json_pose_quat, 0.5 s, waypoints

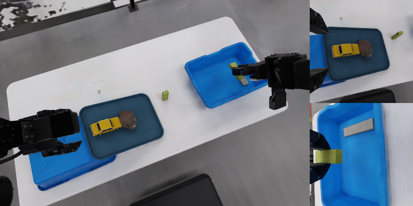R 492 -406 143, 56 3 -83, 1 100 4, 25. L 428 220 280, 18 -29 -94, -97 13 -22, 65. Camera 237 48 817, 33 -12 -94, -35 -94 0
{"right": {"position": [0.492, -0.406, 0.143], "rotation": [0.293, 0.010, 0.956, 0.017], "gripper": 0.025}, "left": {"position": [0.428, 0.220, 0.280], "rotation": [0.026, 0.636, -0.752, 0.171], "gripper": 0.065}}

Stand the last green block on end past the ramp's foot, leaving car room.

{"right": {"position": [0.465, -0.297, 0.146], "rotation": [0.281, 0.210, 0.933, 0.081], "gripper": 0.000}, "left": {"position": [0.428, 0.221, 0.280], "gripper": 0.066}}
